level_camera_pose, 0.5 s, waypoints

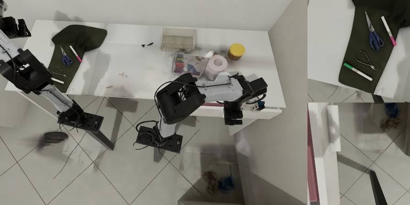R 339 768 290, 24 97 -2, -6 -1 -100, 93. L -546 558 541, -7 90 43, 98 0 18, 95. Camera 877, 0 91 41, 100 0 0
R585692323524597498494499400093 L364640385493590543598500518095

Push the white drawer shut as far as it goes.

done
